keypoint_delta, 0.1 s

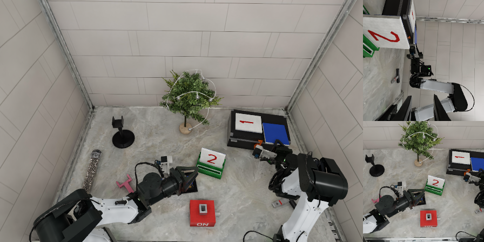R 449 805 556, 15 10 98, -1 99 -10, 9. L 59 723 366, 85 6 53, 3 -100 7, 30. Camera 922, 1 76 65, 100 -1 0

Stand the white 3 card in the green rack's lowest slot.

R500494499500513500500495501 L500500500500496501500505500
